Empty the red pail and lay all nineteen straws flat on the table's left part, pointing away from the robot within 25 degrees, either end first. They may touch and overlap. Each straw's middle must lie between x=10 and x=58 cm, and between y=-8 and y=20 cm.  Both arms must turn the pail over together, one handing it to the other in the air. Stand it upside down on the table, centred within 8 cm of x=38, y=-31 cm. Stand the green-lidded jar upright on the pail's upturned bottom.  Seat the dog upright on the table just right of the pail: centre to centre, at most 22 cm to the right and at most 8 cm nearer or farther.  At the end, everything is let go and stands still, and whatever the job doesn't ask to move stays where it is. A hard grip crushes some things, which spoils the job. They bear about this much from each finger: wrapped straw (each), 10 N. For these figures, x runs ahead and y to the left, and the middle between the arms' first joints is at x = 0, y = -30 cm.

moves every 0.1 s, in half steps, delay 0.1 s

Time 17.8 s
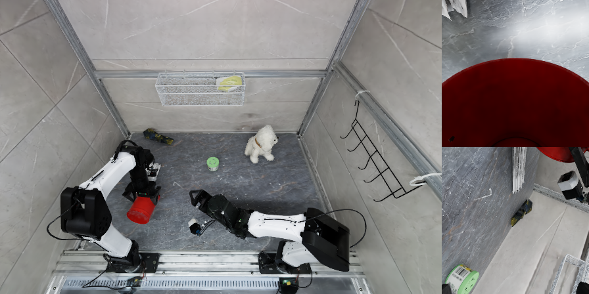C549 R472682336433539563452412503094 L415690335499594467599495485093

L582502547509490471490
L589502549510492468490
L602500560512492466490
L585502550511492470490
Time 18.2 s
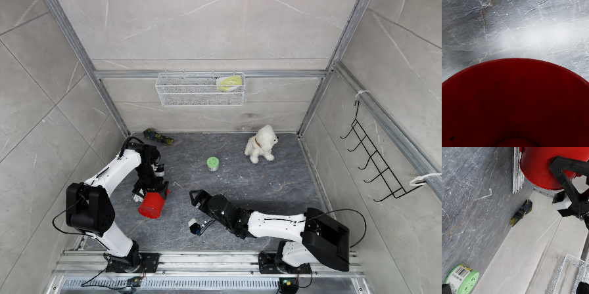C549 R472682336433539563452412503094 L425690340510595471598486487093

L586500552511492470490
L590498553512492468490
L603496562514492465490
L588498553512492468490
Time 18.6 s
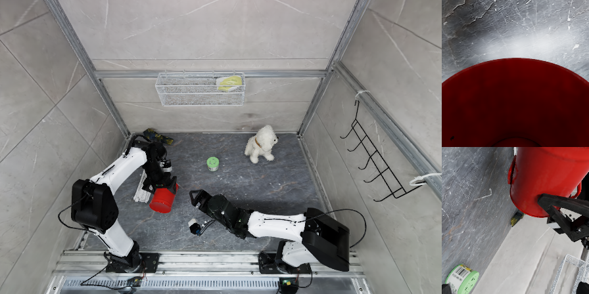C549 R472682336433539563452412503094 L435690346520595477597477488093

L583498549511492470490
L578496546509494471490
L578496546509494473490
L571496543510496475490
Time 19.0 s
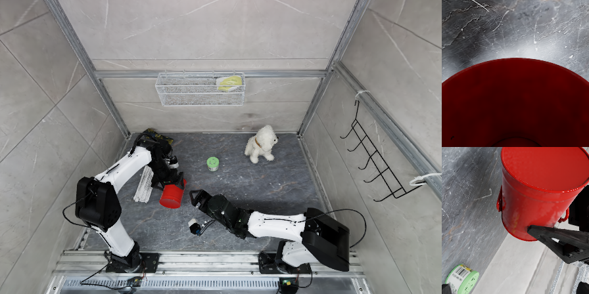C549 R472682336433539563452412503094 L443690350528594482595469489093

L564496539508496475490
L557494537509496477490
L554494533507498478490
L552494532507498480490
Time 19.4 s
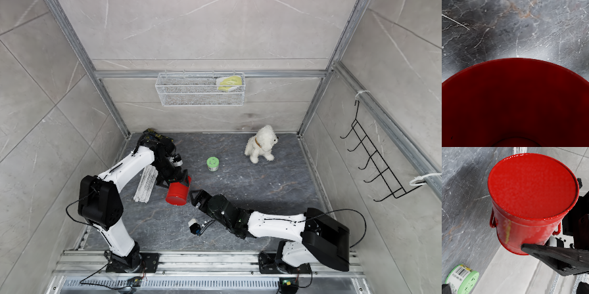C549 R472682336433539563452412503094 L448690353534593485593465490093

L549494531505500480490
L549494531505500480490
L549494531505500480490
L546494527506500482490
